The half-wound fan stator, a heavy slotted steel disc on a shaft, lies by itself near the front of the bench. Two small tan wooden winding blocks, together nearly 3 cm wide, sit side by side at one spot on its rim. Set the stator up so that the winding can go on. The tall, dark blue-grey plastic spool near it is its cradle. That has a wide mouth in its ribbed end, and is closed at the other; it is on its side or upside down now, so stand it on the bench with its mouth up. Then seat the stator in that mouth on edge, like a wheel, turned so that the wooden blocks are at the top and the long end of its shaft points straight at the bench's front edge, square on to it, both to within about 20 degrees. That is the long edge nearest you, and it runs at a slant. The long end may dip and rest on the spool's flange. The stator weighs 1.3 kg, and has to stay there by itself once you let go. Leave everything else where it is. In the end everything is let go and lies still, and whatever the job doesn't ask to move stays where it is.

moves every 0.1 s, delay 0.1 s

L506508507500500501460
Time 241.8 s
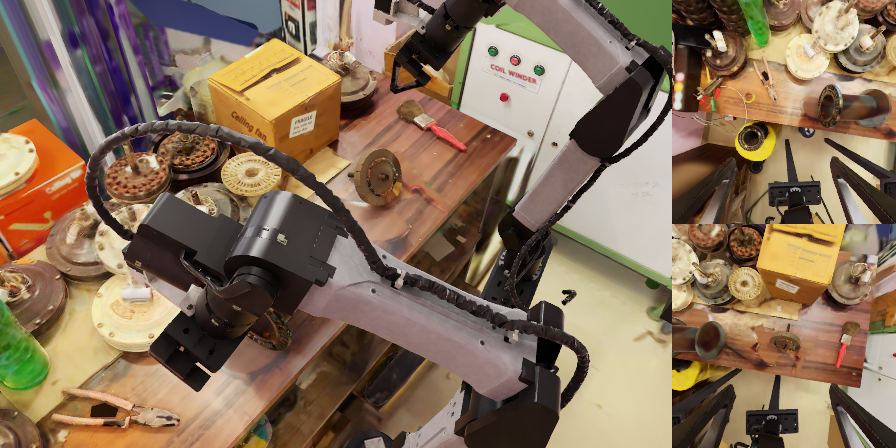C548 R529636454456587523548500588094 L463640334463590525550497586093

L512515514501500502460
L519522521502500504472
L521519524503499507493
L518518525504498509500
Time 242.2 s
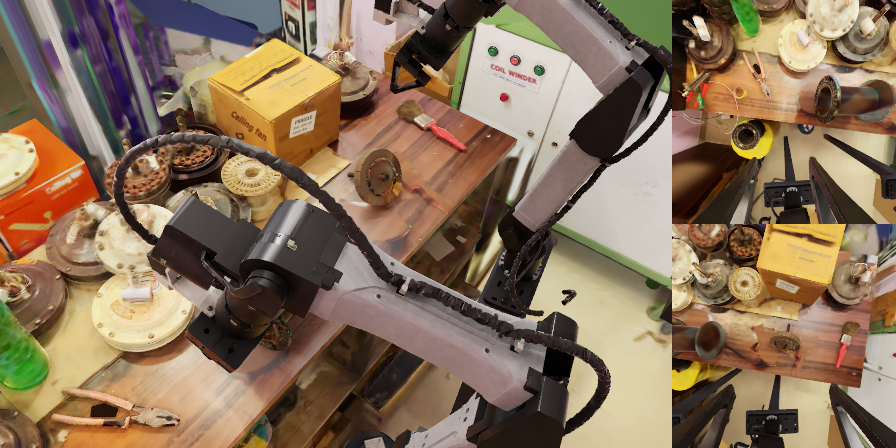C548 R529636454456587523548500588094 L470649339466591525553497584048

L509510519504497509500
L506512519505496509500
L507514522506495510500
L513520525506496511500
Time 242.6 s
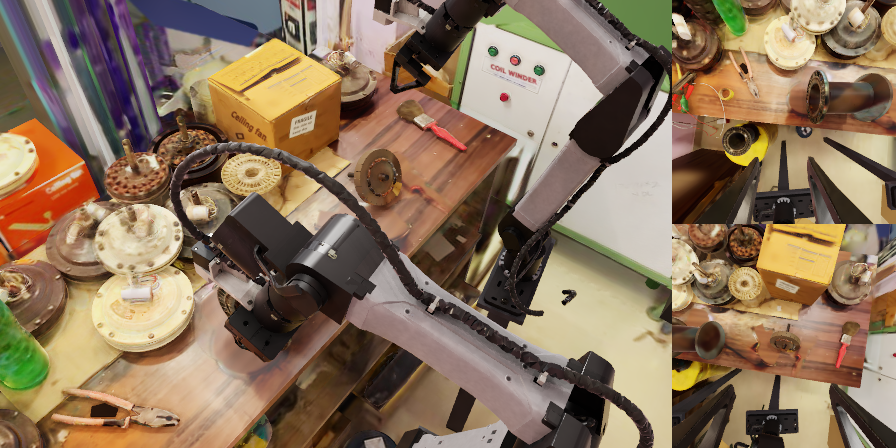C548 R529636454456587523548500588094 L476655345462589527555498584048

L508512520506496509500
L504511520507495511500
L503512522508494512500
L508519526507496512500
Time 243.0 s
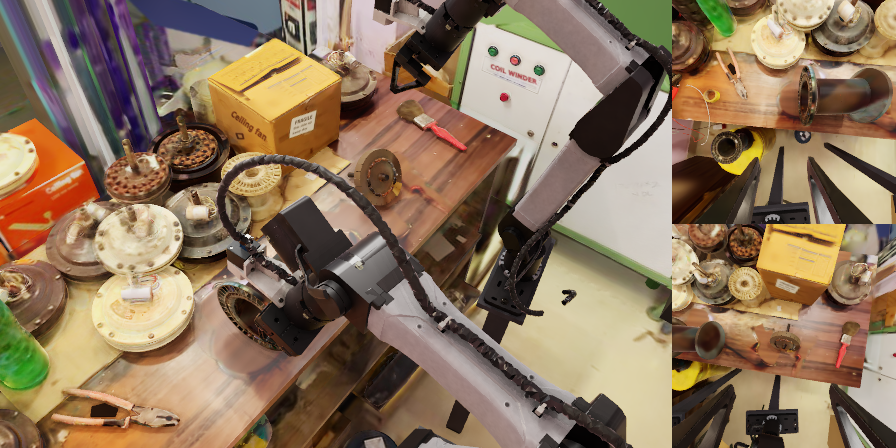C548 R529636454456587523548500588094 L481663352457586529556500583048

L505513521507496511500
L497508519508494511500
L493505516509494510500
L492505515508495509500
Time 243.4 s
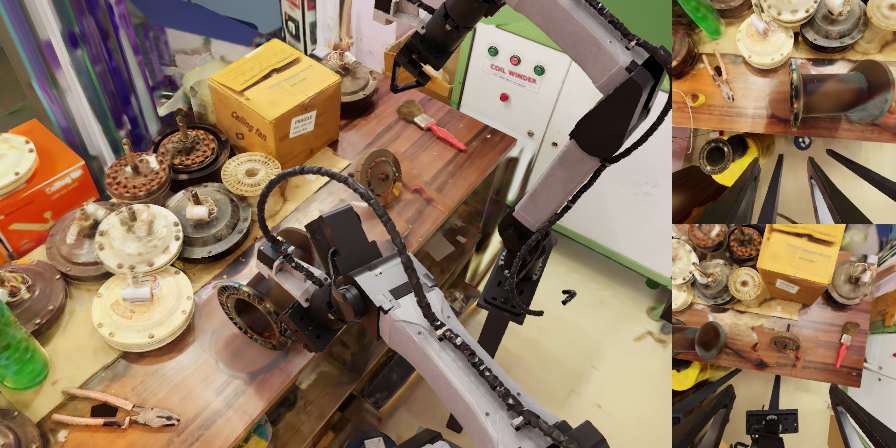C548 R529636454456587523548500588094 L486672359451581532557502582048

L494504514507497508500
L494501513507497508500
L495500511506498507500
L495500510505498506500
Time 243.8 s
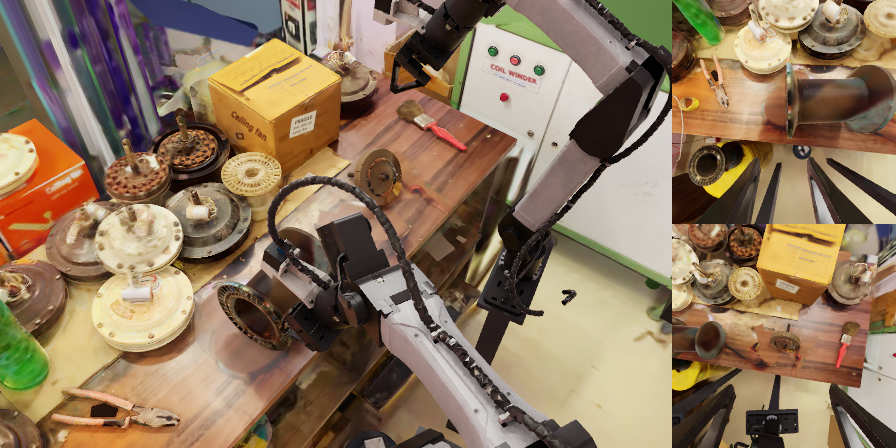C548 R529636454456587523548500588094 L485676362447577534556502583048

L495500509504498505500
L496501509503498505500
L497503508503498504500
L497502506503498504500
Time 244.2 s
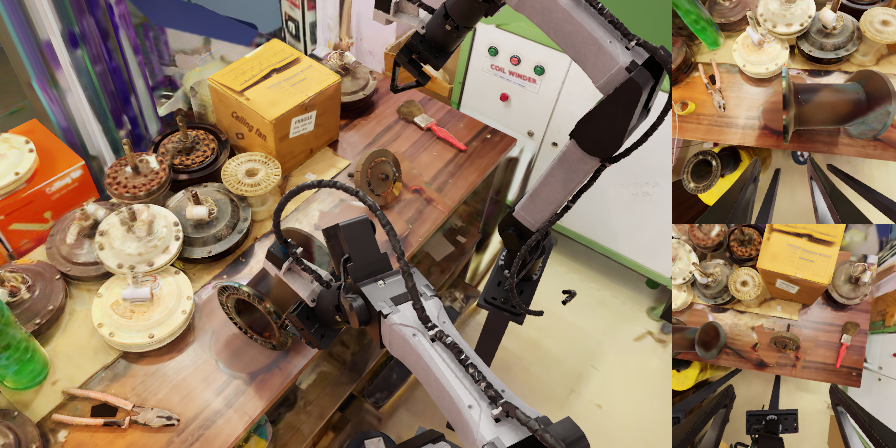C548 R529636454456587523548500588094 L485677364445575536556502583048

L497499503502498503500
L497497502502498503500
L497496502502498502500
L497497502
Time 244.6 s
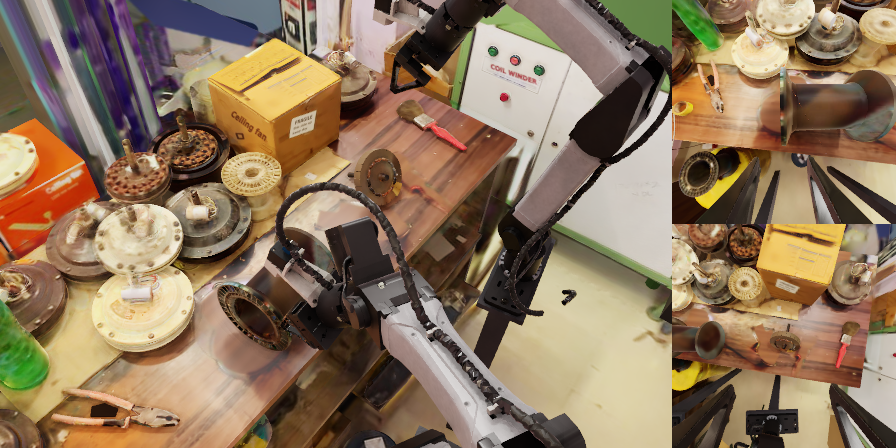C548 R529636454456587523548500588094 L485678365444574536556502583048

L497497502
L498498501
L499498501
hold
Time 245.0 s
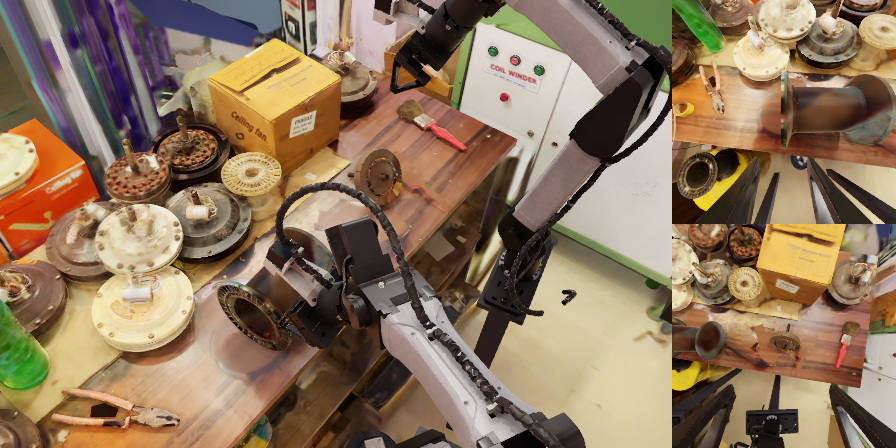C548 R529636454456587523548500588094 L484677366442573536555501584048

hold
hold
hold
L494507505
L489513509
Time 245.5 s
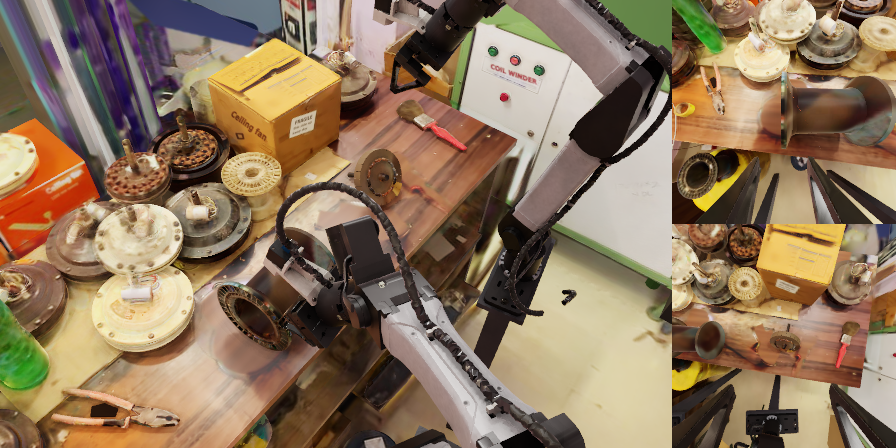C548 R529636454456587523548500588094 L484677366442573536554501584048

L486517512
L490513509
L491508509
L492506509
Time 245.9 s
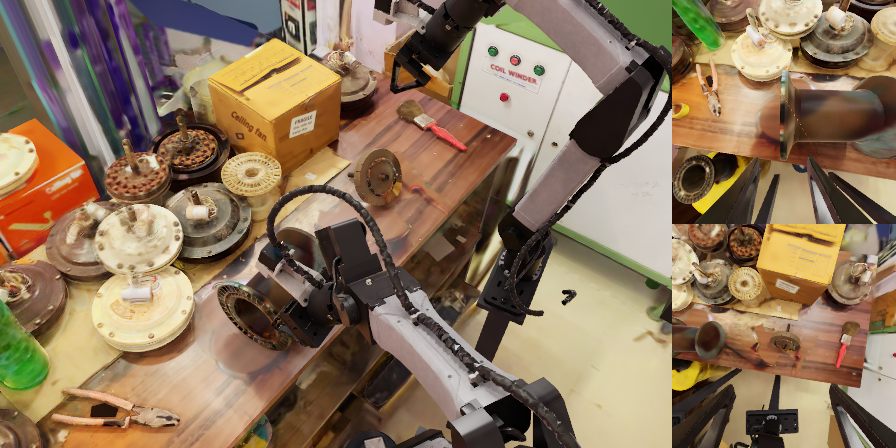C548 R529636454456587523548500588094 L481682368442574534553502585048

L492508507
L494510506
L495509506
L495508506
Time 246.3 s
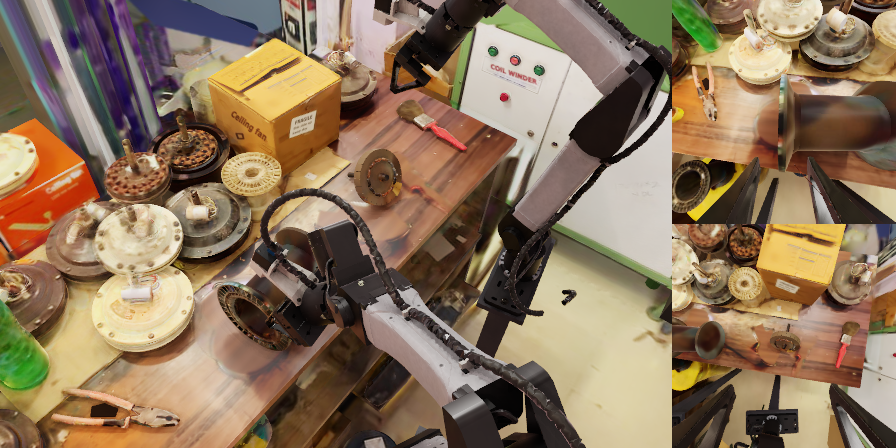C548 R529636454456587523548500588094 L478684370441573535553502585048

L495508505
L495507504
L497505503
L499503503
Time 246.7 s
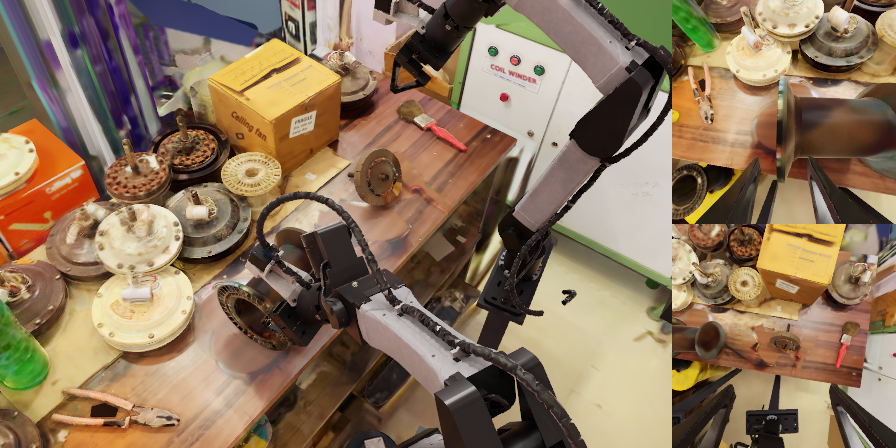C548 R529636454456587523548500588094 L477686371441573535553501585048

L500503502
L500503501
L501503500
L501504500
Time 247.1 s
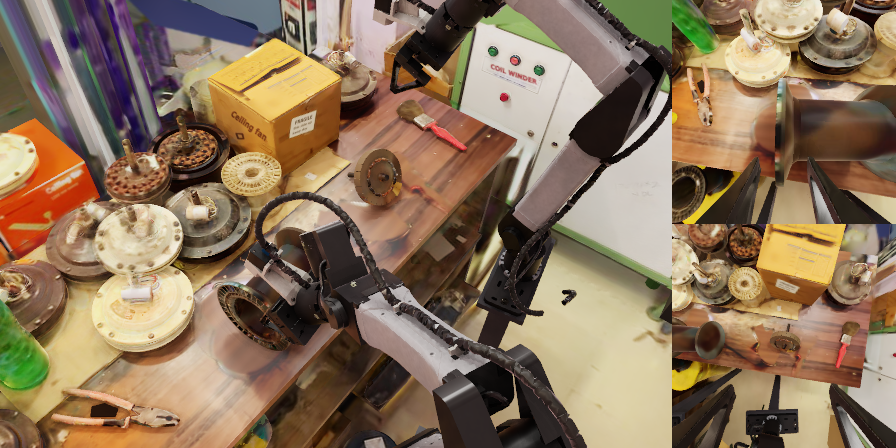C548 R529636454456587523548500588094 L476686371441572536553501585048

L501503500
L501502500
hold
hold
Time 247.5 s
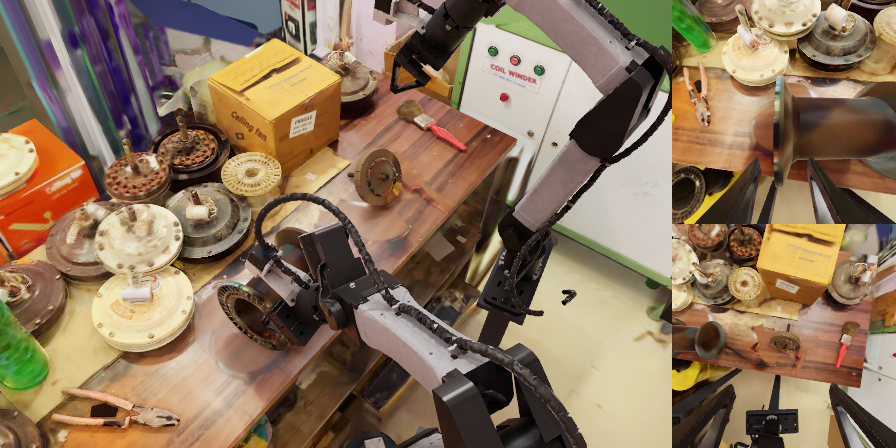C548 R529636454456587523548500588094 L476687372442573537555501584048

hold
L500500499499499501460
L500500499499499501460
L499500499499499501472
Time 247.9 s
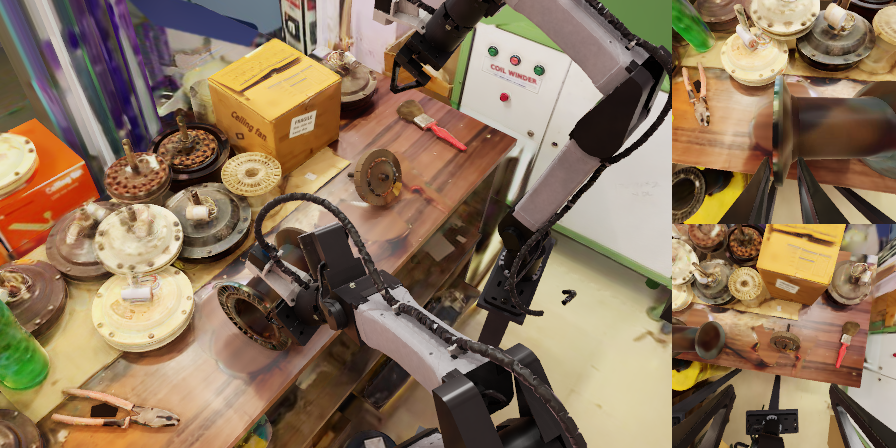C548 R529636454456587523548500588094 L476687372442573537555501584020

L499501499499499500488
L499501499499499500489
L500501499499500500488
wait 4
L500491500498500501490
L500480501498501503490
L503472507494504508490
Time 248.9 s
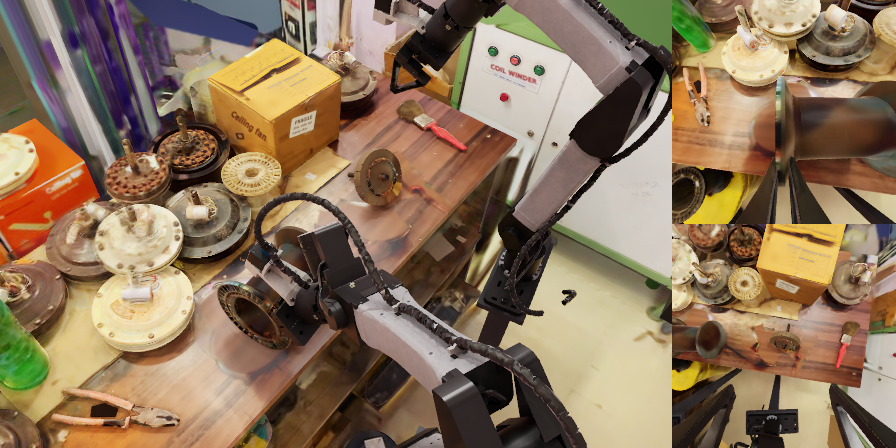C548 R529636454456587523548500588094 L476686372443573537555501584013

L505465512490507515490
L506464516487509520490
L504466516486510523490
L503468516486510524490
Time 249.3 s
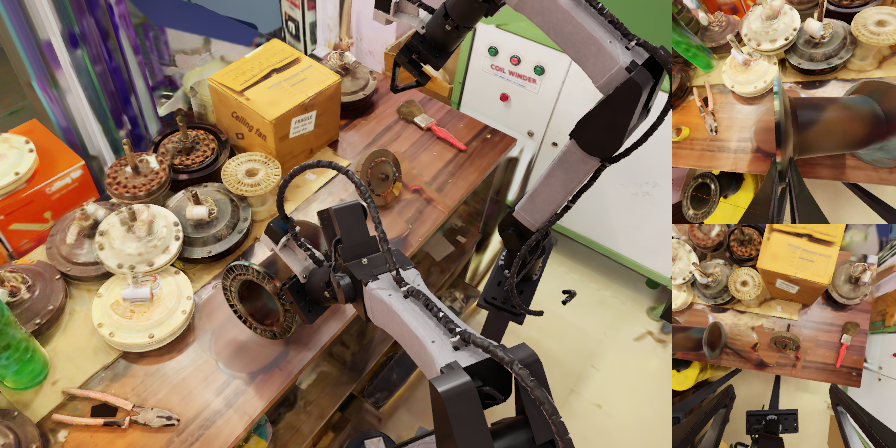C548 R529636454456587523548500588094 L480679377437570535562517576011

L504470517486510524490
L504471518486510524490
L504473519486510525490
L504475519487510525490
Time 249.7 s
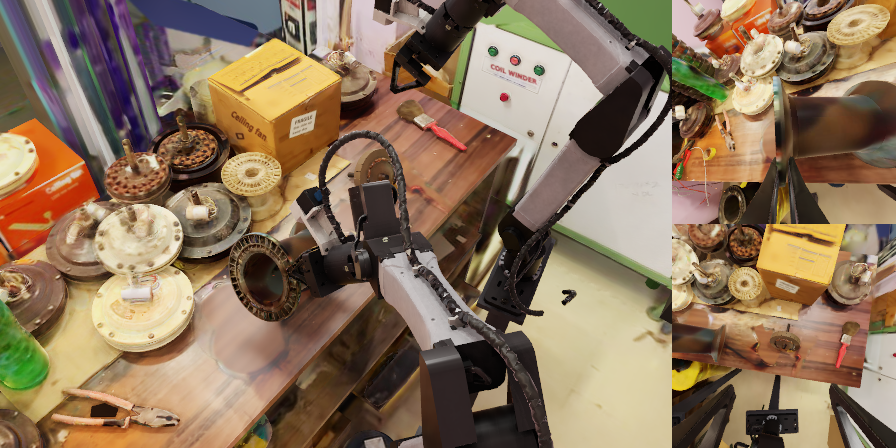C548 R529636454456587523548500588094 L484674384429562535567540563011

L505476519487509525490
L505478519487509525490
L506479520488509524490
L506481520488509524490
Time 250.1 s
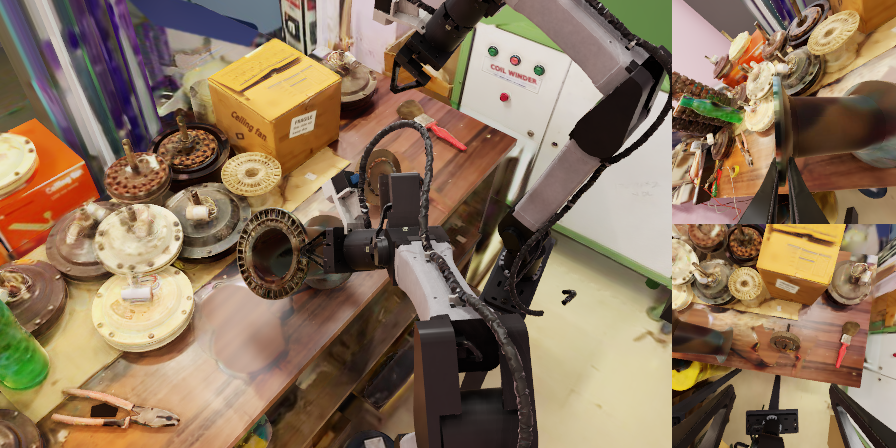C548 R529636454456587523548500588094 L488671391423551538564562545011

L507483521488509524490
L508484521489509524490
L509486521490509524490
L510488520491509524490
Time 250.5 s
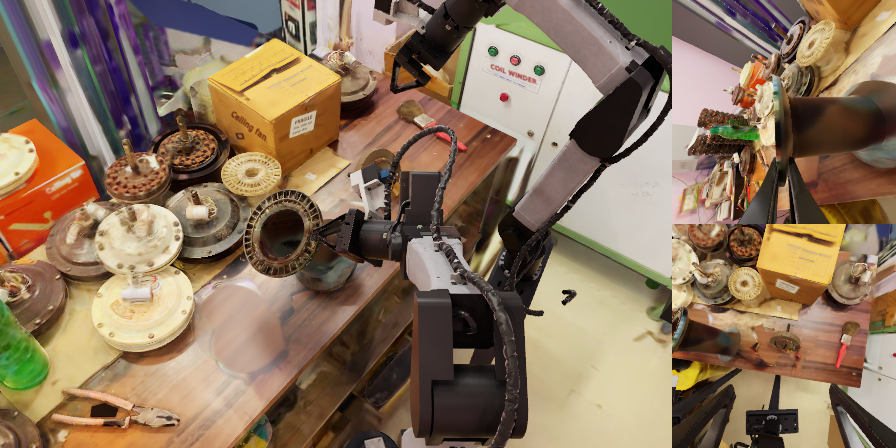C548 R529636454456587523548500588094 L492670398419540542553581525011

L510488521491509523490
L511489521492509522490
L512490522493509522490
L513492522494510521490
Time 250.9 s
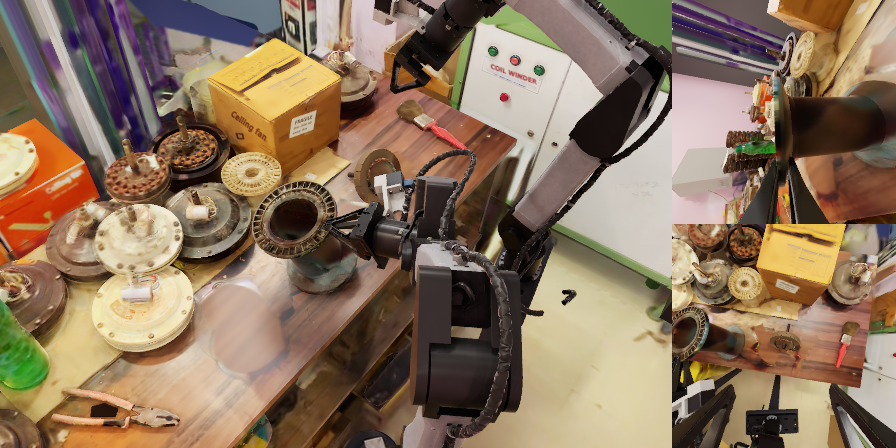C548 R529636454456587523548500588094 L496672403417531546538592507011

L512493521495510520490
L508489517499507514490
L506491513502505510490
L505492510504504506490
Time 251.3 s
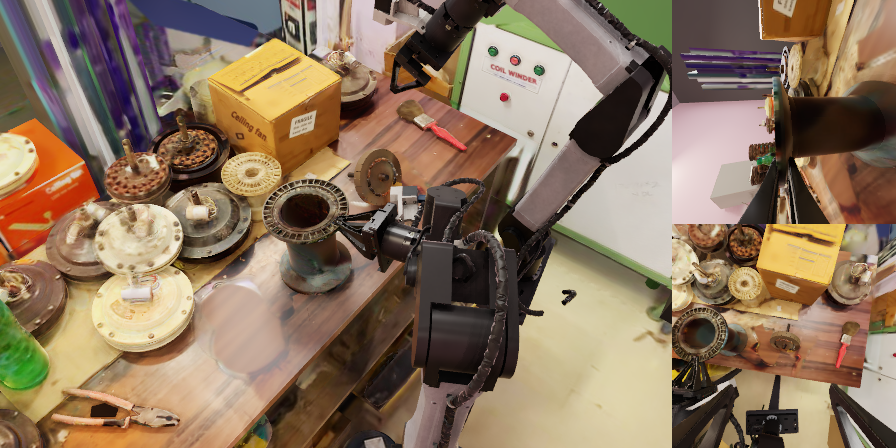C548 R529636454456587523548500588094 L500675408417521551519598490011

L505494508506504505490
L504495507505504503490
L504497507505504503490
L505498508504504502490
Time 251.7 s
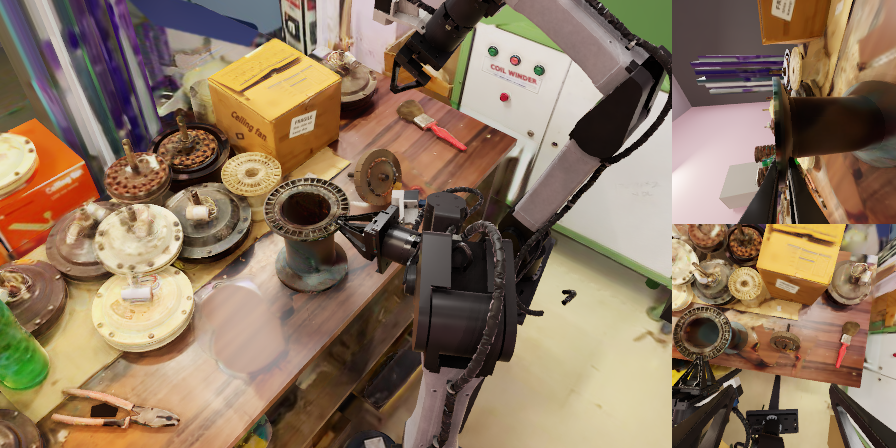C548 R529636454456587523548500588094 L500676409416517552514599490011

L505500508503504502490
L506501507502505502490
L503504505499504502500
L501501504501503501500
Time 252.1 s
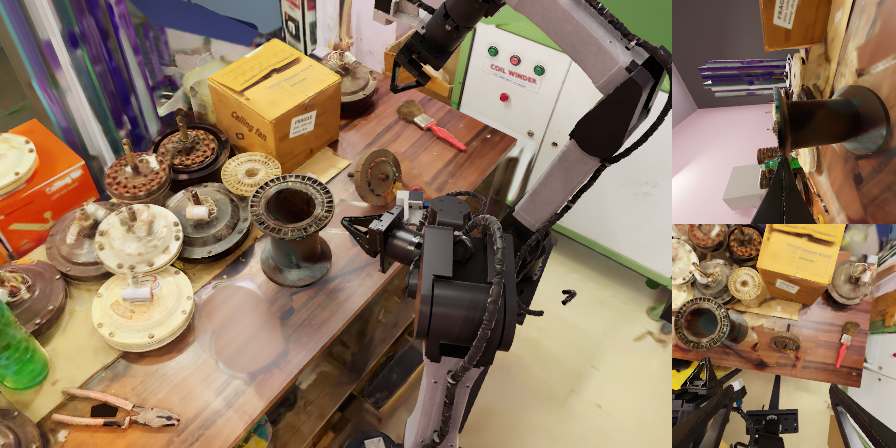C548 R529636454456587523548500588094 L501678410417515554510599488000

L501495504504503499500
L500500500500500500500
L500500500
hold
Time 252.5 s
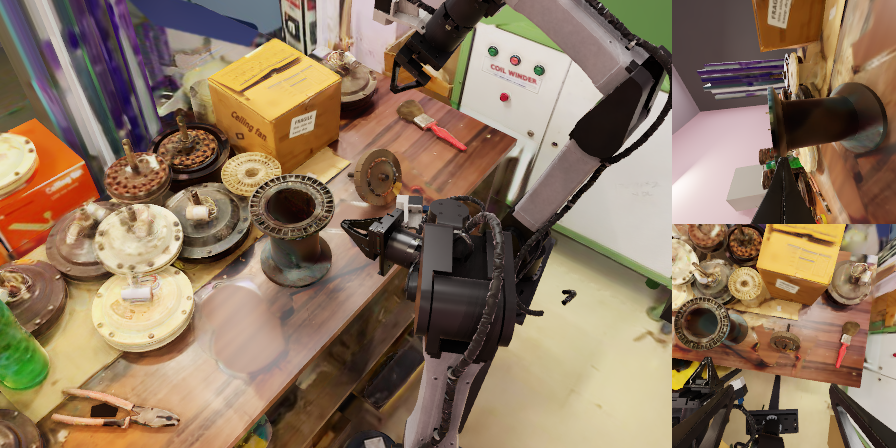C548 R529636454456587523548500588094 L501679410417515553509599487000

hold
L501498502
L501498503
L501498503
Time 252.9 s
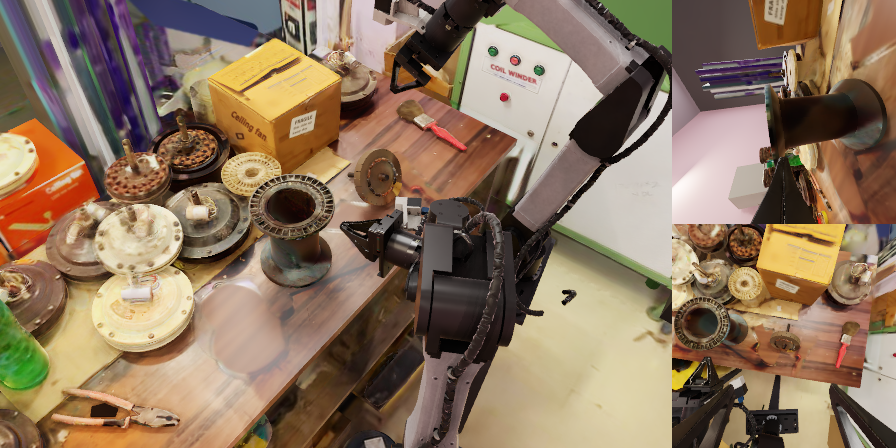C548 R529636454456587523548500588094 L501679410416515553509599486000

R497506503498503500462 L503496498503500497540
R494513506496507500462 L505495493504499495540
R489522510492513501480 L502491486508494489533
R485528514489519501500 L498485481512490484508
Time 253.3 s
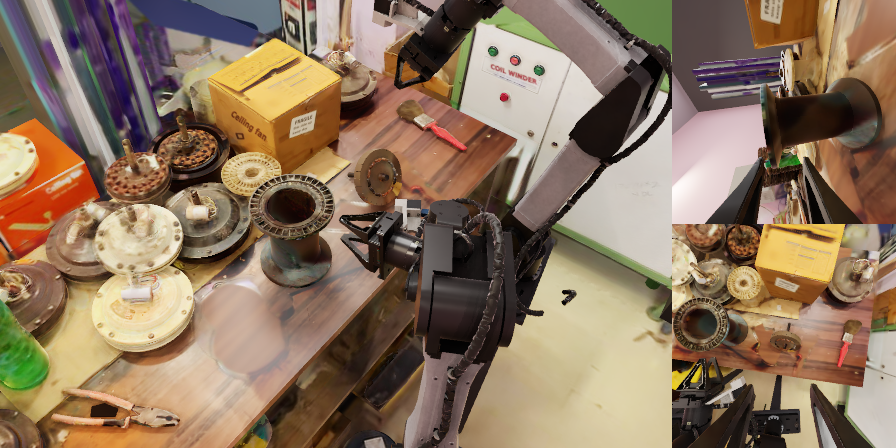C548 R529638454457588522550502586056 L501680409416517552511598485041

R484527516488523502500 L493481477515486481500
R484524516488525502500 L490482475515485480500
R485521514489526503500 L487486470513484479500
R486520513489526502500 L485489465511484479500
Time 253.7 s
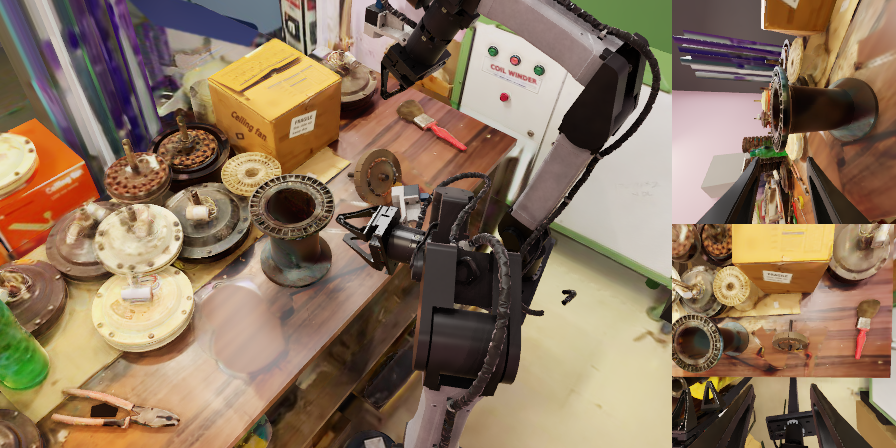C548 R525647458462591519566512574056 L501675404415525546529596500047

R488521511489527502500 L481487462511483478500
R488520510489527501500 L481486461512484478500
R489520510489527500500 L481485460512484478500
R490519509489527500500 L482485459512485478500
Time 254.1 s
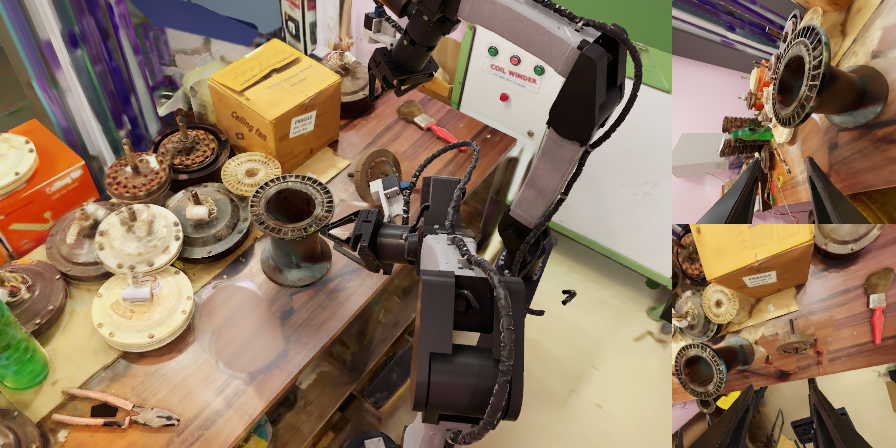C548 R521654461467593517584521550056 L494670393415539534547586519047

R491519509490527500500 L481484459512485477500
R491517509491528500500 L481482458512486477500
R491516508491528499500 L482481458512486477500
R491517508491527499500 L483481459512487478500
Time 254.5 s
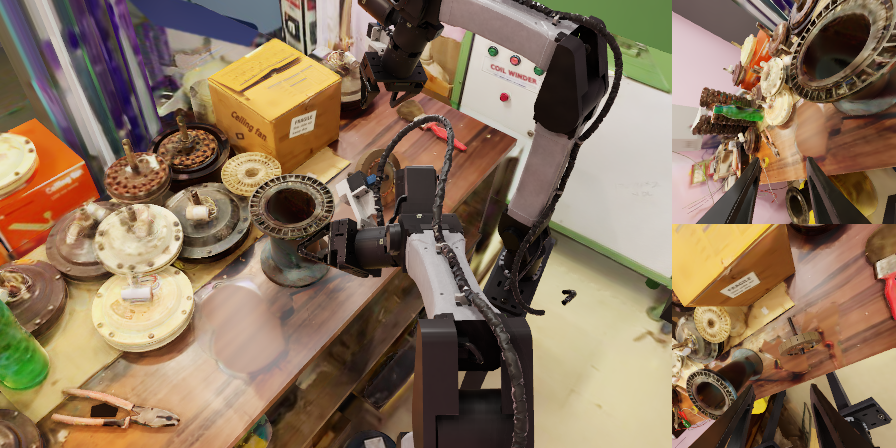C548 R519659463471595515593524528056 L488666383419551527558573535047

R493510507494520499500 L491487470508491483500
R494507507496520500500 L491487470508492484500
R493506507496521499500 L490486469508492483500
R494505507497518499500 L491486473508493485500
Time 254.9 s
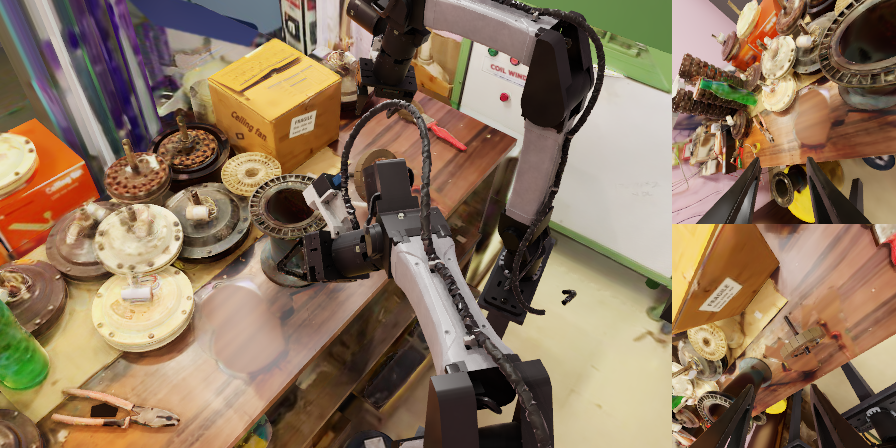C548 R517664464476596512597523506056 L483662373425563522564559549047

R494508507497519498500 L490481471510492485500
R495509506496520498500 L491482471510493484500
R495506506497518498500 L492485474508494486500
R495508507497519498500 L491482472509493486500
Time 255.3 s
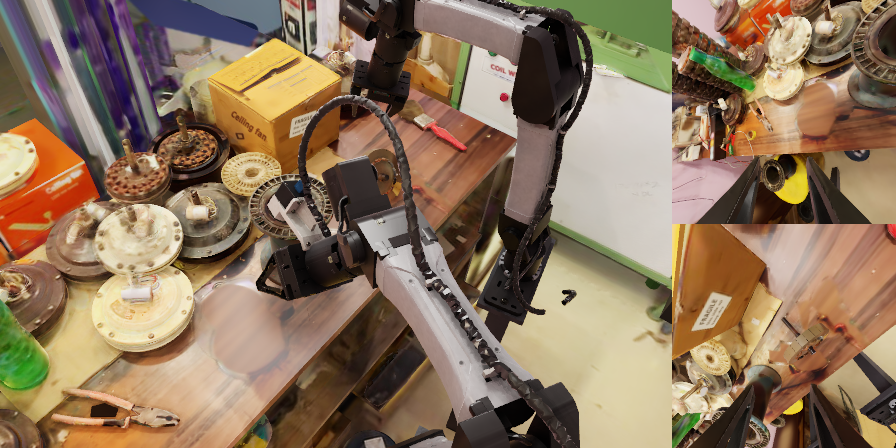C548 R515668466480597511597522487056 L477657363432571519565545561047

R495509506497520498500 L492481471509494484500
R496508505497518498500 L493483474508495486500
R495509506497519497500 L493481473509496486500
R495509506497520497500 L494483473509497484500
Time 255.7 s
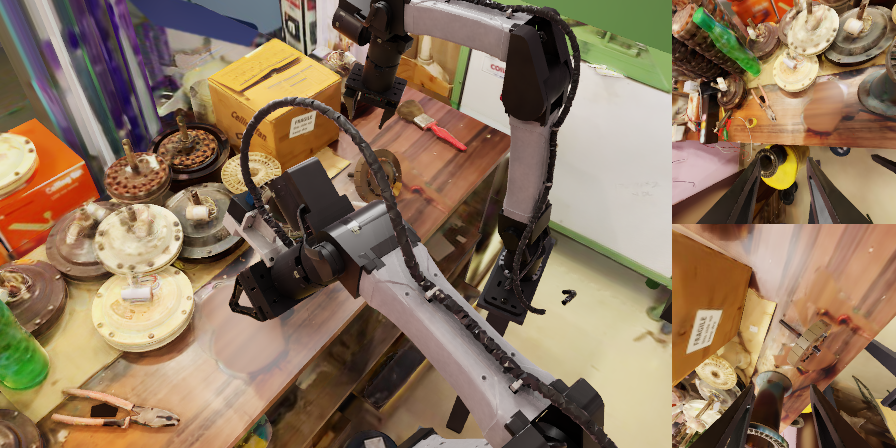C548 R514672467483598509593519467056 L471652353441578519561529574047

R496508505498518497500 L495484476508498486500
R498510504497518496500 L495485478508498486500
R498510504498518496500 L499489483507500485500
R498510504498517496500 L498489483508499486500
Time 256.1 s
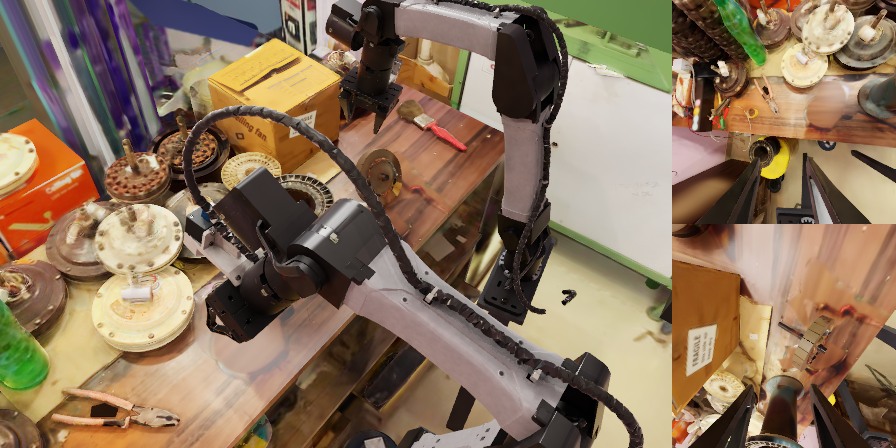C548 R512674468486599508587516453056 L466647344448583519557517581047

R499507503499514496500 L500490488506500490500
R499507503499512497500 L504492492506501491500
R499507503500510497500 L504492494505502492500
R500508503500508497500 L502491493505501493500
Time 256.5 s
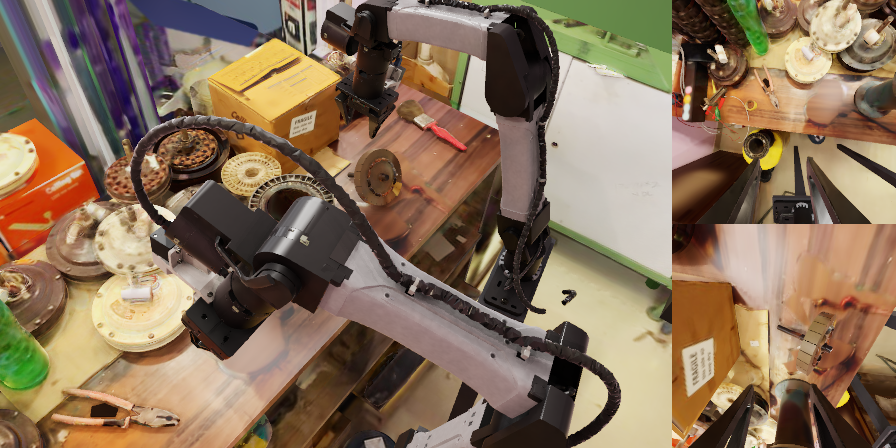C548 R511677469489599507580514442056 L463645339456587522553506584047

R500508502500507496500 L502492493504501494500
R501509501499506496500 L503492495504501495500
R502509500499506496500 L503492496504501496500
R502509500499505496500 L503492496504501496500
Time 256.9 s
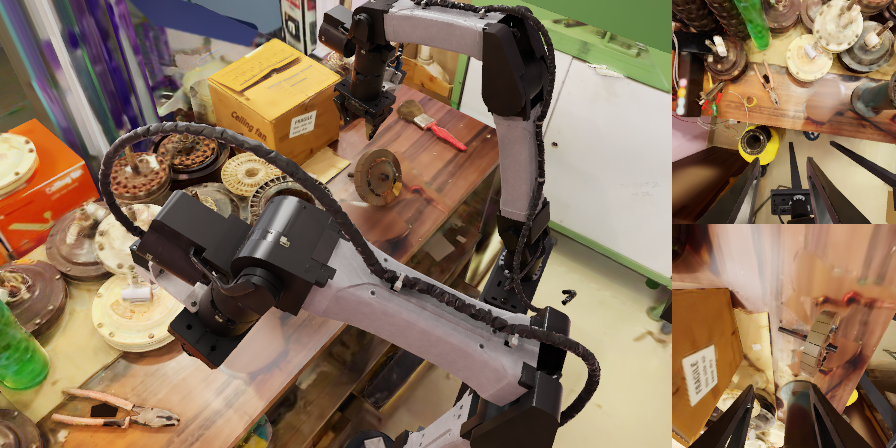C548 R510679470489599508576513436056 L462643336460589523551501586047

R502509500499505496500 L502492496504501496500
R503509500499504495500 L503493498503501497500
R504508499499503495500 L504495500503502498500
R504506499500502496500 L506496502502502499500
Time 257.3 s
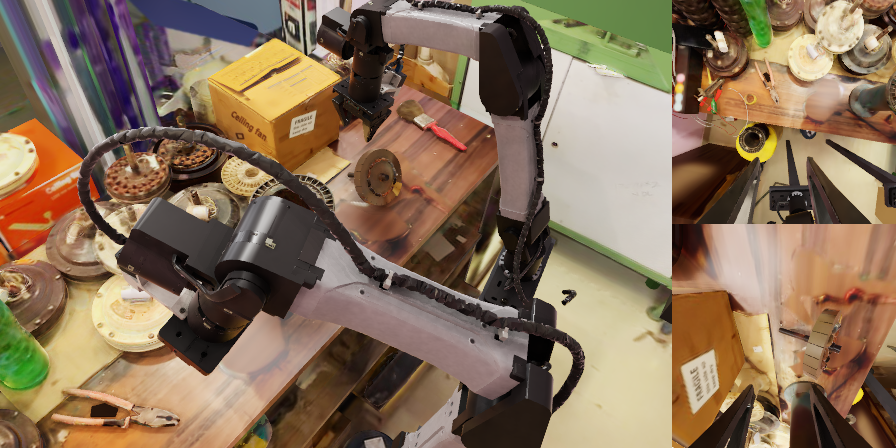C548 R510680470490599507573512433056 L461642334463590524550497587047

R504504499500501496500 L505496502
R504504499500501496500 L505495502
R505504498500500496500 L504495502
R505504498500500496500 L504495502
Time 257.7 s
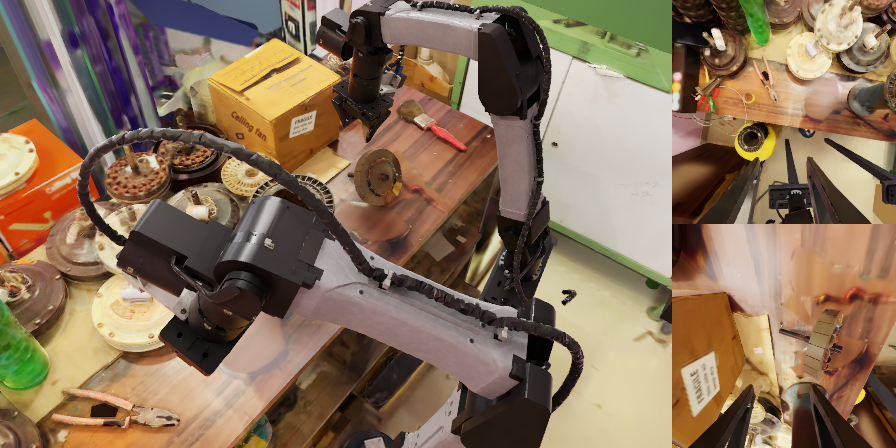C548 R510681470490599508573512432056 L462642334464590525550496586047

R504503498499500497500 L503496501
R504503497499500497500 L502498500
R503502498 L501498500
R502500499 L501498500
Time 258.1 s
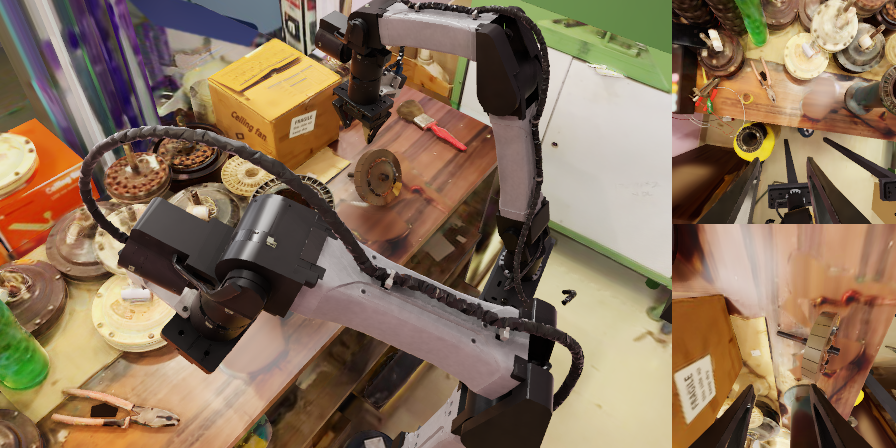C548 R511682470493599508573510432056 L462642335465590526551495586047

L501498499
hold
hold
hold
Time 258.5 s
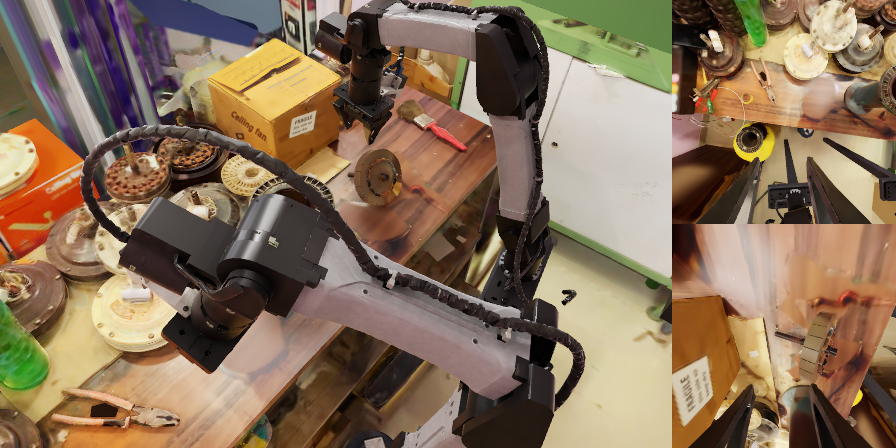C548 R511682470494600508573510432056 L462641335464590526551495586047

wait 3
R505510495496500496500
R510520490492500493500
R510520490493500493500
R512522488490500491500
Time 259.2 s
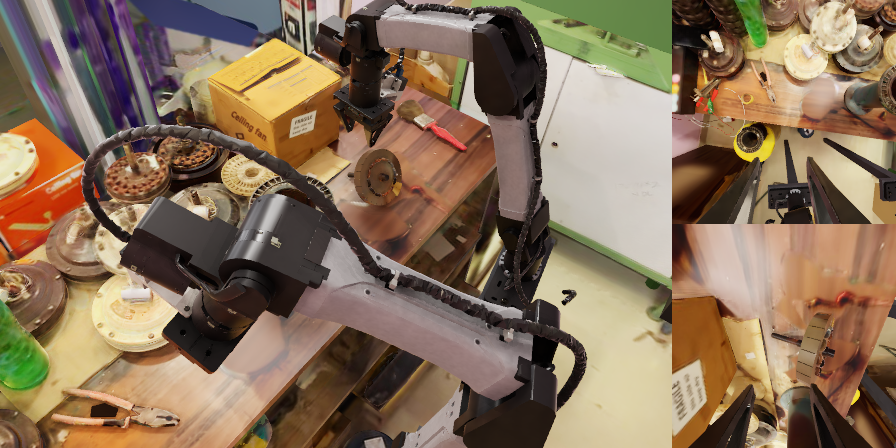C548 R512684469497600505573505432056 L463641335464589526551495586047

R511519489490500491500
R510517490490500491500
R508514491492501493500
R507509492494501496500
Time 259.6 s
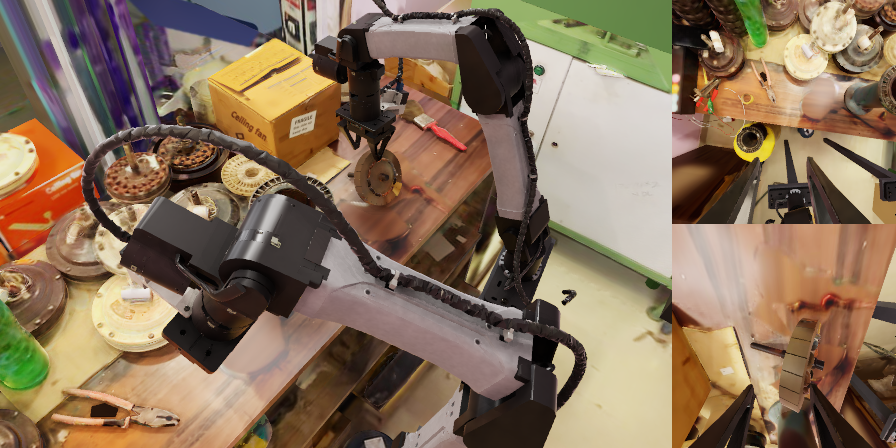C548 R516691466508600496573491432056 L463641335464589526551495586047

R505506493496501498500
R505507493496501498500
R506509492495501498500
R505510492496501498500
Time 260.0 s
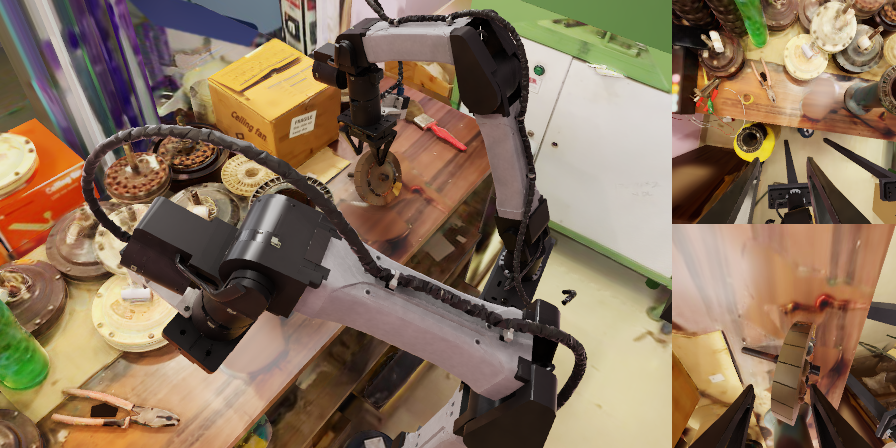C548 R517693465511599494573488433056 L463641335464589526551495586047

R505511492495501498500
R504510494496501499500
R501507496497501500500
R500505497
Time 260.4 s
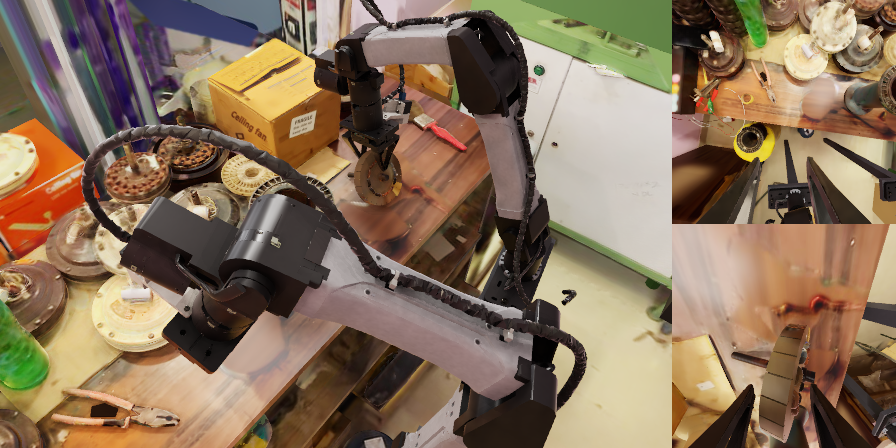C548 R519695464513599491572484433056 L463641335464589526551495586047

R499503497
R499503497
R500503497
R500503497
R500503497
R499502498
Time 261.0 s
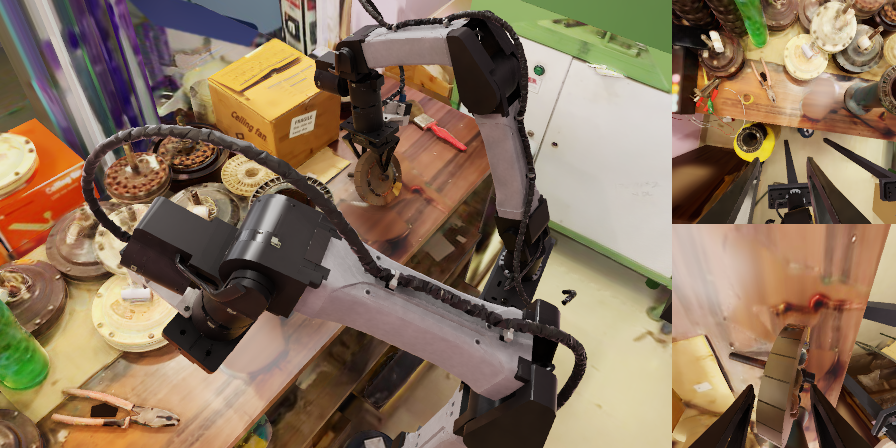C548 R519696463513599490572484433056 L463641335464589526551495586047

hold
hold
hold
hold
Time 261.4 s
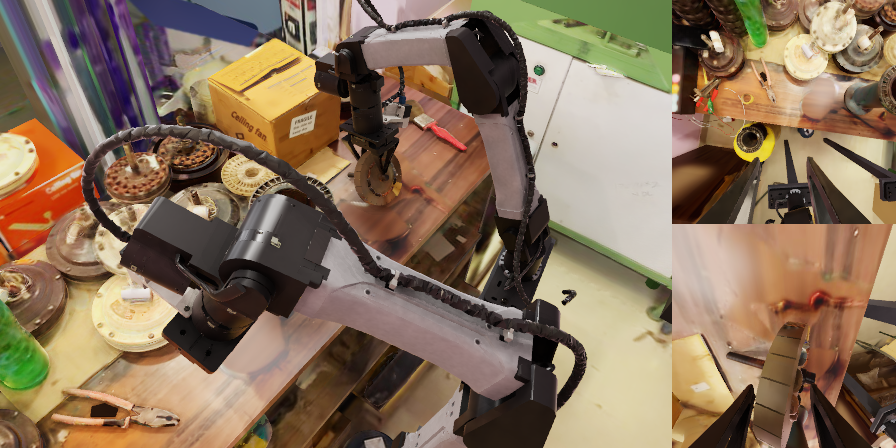C548 R518696463513599489572483433056 L463641335464589526551495586047

hold
R502498499500500500460
R503497498500500500460
R506496495500500500463
R504497497502500502476
